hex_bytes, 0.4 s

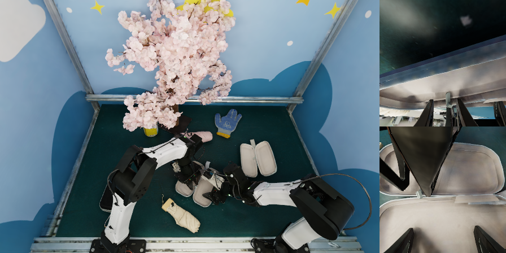R 111 873 361, -63 71 32, 46 1 89, 79. L 40 852 363, 27 91 -31, 71 3 70, 28. Camera 891, 2 78 63, 100 -3 0

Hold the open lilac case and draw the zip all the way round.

8008008008008008001F48037FC7FE8077FA7FDB02
